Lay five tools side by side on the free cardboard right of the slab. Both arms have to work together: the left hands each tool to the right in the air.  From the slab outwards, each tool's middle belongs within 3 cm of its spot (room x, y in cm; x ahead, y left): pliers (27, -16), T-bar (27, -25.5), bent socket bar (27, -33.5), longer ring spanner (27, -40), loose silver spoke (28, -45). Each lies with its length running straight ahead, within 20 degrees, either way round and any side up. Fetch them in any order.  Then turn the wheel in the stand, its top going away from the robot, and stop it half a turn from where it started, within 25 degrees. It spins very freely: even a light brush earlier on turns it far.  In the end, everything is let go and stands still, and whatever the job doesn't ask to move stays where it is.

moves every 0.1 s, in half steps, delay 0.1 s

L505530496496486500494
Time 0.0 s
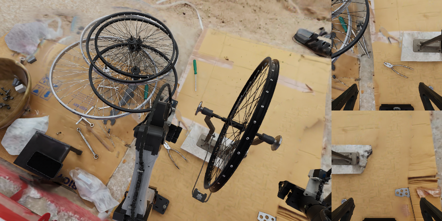C566 R615682254522587544589500454093 L502682314518587546589505456093

L509560494491470499494
L508556493491470499500
L505550496495460498494
L504548500499454496494
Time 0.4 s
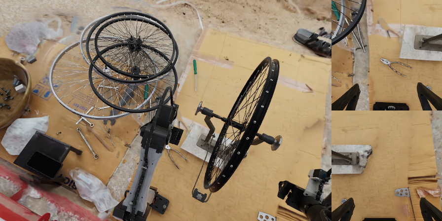C566 R615682254522587544589500454093 L504692312513591540593503463087

L503542497499460496500
L503550497497456497500
L503554497499452498500
L504548494499460498500
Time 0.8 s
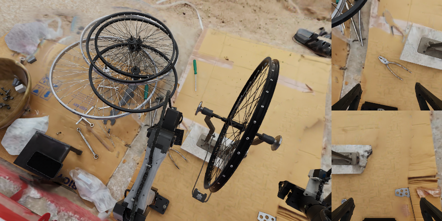C566 R615682254522587544589500454093 L506702311505593537598502480082

L503552492499456498495
L502554495501452497495
L502552493499458498500
L503556490499454498500
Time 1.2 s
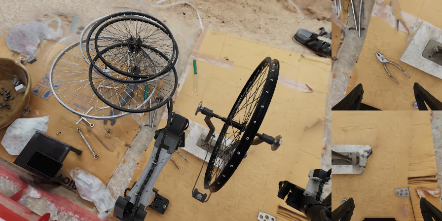C566 R615682254522587544589500454093 L508713309498594533600502498078

L505560491499452498500
L504560490498456501500
L505566485496454501500
L507570484498452501500
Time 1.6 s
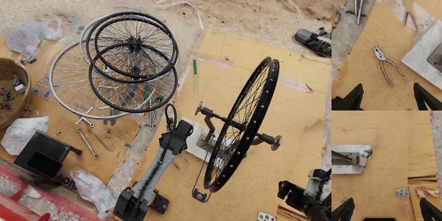C566 R615682254522587544589500454093 L510723306493595530599502517078

L506564483498456501500
L507568480499454503500
L508564482499454503500
L506562478499456503500
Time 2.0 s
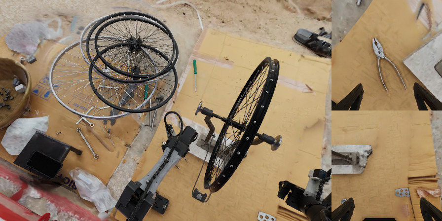C566 R615682254522587544589500454093 L512734303488596525594503535078

L499542486501466502500
L497532488501470502500
L498528490501474504500
L497534486498476507500
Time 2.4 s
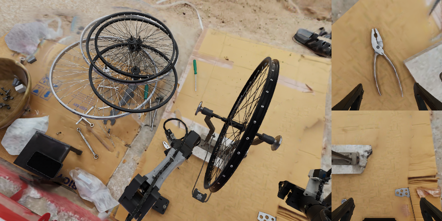C566 R615682254522587544589500454093 L515741301486596523587501548078

L493532483497480508500
L492526484498482507500
L490520487498484507500
L489520487498486507500
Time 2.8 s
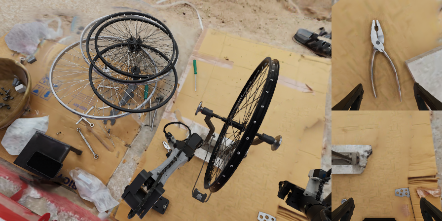C566 R615682254522587544589500454093 L516746299485597521583501555078

L489520487497486508500
L488520485497486508500
L488516485497490508500
L485510489497492510500
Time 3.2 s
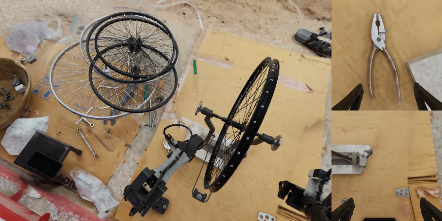C566 R615682254522587544589500454093 L517748298484597520580501560078

L483506490497494510500
L484504491497496510500
L484504491497498510500
L484504491497498510500
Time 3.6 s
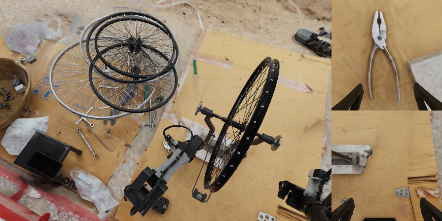C566 R615682254522587544589500454093 L517749298484597519579501562078

L484502491497498508500
L486502491497500508500
L488502492498500505500
L491502493
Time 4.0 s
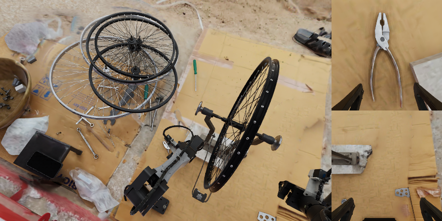C566 R615682254522587544589500454093 L516749298481596519578503562078

L494500496
hold
hold
L503498501
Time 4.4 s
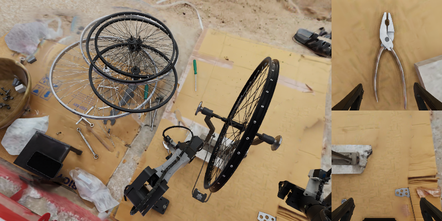C566 R615682254522587544589500454093 L515750297479596518578505562078

L503498501
L503498501
L503498503
L503498501
L503498501
L503498501
hold
L501512502500502500500
L501526502500504500500
L499534503500506500500
L501530504
L505528507
L505526507
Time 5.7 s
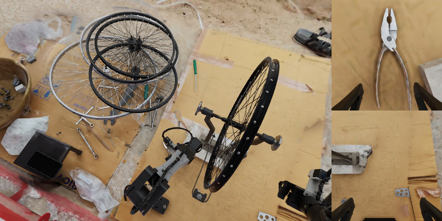C566 R615683254522587544589500454093 L514753296480596519579505561078

L502528506500504500500
L501526504
L502526506
L502526506
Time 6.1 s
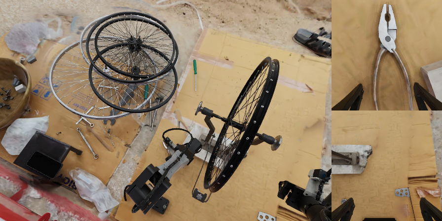C566 R615683254522587544589500454093 L515756296480596519580504560078

L501524504
L501518504
L501512504
L501510504
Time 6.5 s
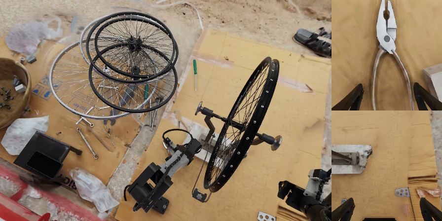C566 R615683254522587544589500454093 L515758296481596520580504560078

L501510502
L501510502
L500508500
L500504500500502500460
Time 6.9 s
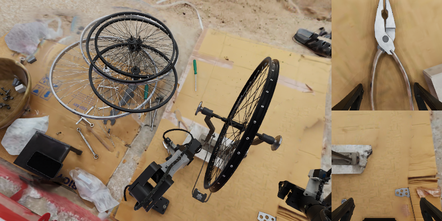C566 R615683254522587544589500454093 L515759297480596519580505559078

L501502502500500500460
L497502499500500500460
L499500498500500500460
L497502499498500501460
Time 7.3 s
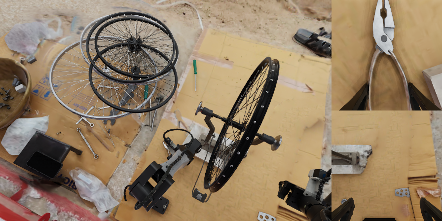C566 R615683254522587544589500454093 L515759297481596520581504559061

L497502499
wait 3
R506516526504500509488 L500488500504500494490
R512530551509500518488 L500476500509500490490
R514544574512500525493 L501464502514500486490
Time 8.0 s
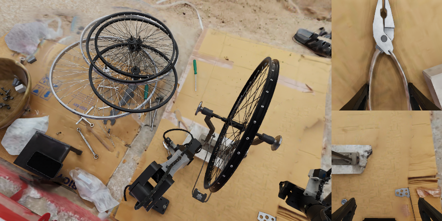C566 R616684255520588544589502454082 L515759296482596520581503559061

R510534563513500521500 L503464503512500487490
R509528567517500521489 L512454515515500483490
R508524574520500522489 L514450520517500483490
R510534586522500528493 L513446521520500479490
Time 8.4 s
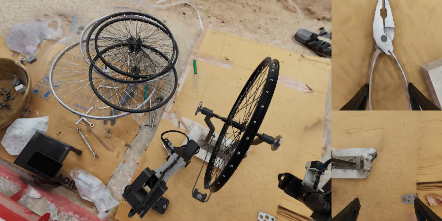C566 R618690263512588546588512454075 L514756296486596523581498559061

R506530569516500524500 L511454517517500483490
R502530570518500525494 L518456534515502479490
R500526577520500524494 L527454552514504475490
R501532590522500528500 L534448568515506468490
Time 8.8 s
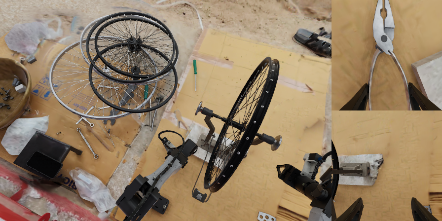C566 R620696272504586551585524454068 L514752297492596526580490559061

R500528571518500523500 L540446562517508472490
R498528572518500525500 L554438576521512466490
R496526577521500526500 L561434588521514461490
R497532591523500530500 L562430602524512456490
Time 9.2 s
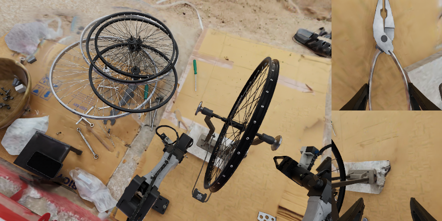C566 R622702283494582557581537455066 L515749304503596526580482557061

R496528571516498524500 L555438586522512463490
R494528571517498526500 L558440582522514463490
R492524576519498527500 L561440583521516461490
R490530590523498530500 L562436598524516456490
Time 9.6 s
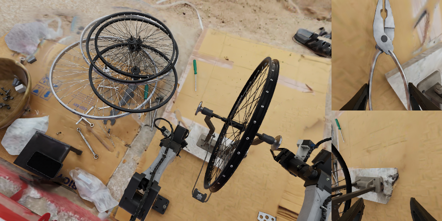C566 R622708293486577562576548457066 L518747312516595527578471555061

R489522571518498525500 L557436585524514463490
R488518573520498524500 L559434584528516461490
R488516578521498526500 L564432585527518459490
R487526591523498530500 L564432595527518455490
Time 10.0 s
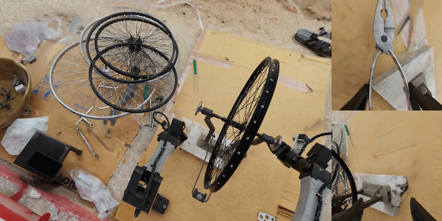C566 R622713302479572566571558460066 L521745319527592527576462552061

R488522572517498526500 L557434585528514463490
R487514576520498524500 L561430583529516460490
R487504582523498525500 L565428582531518458490
R486510596526496528500 L568428591531520453490
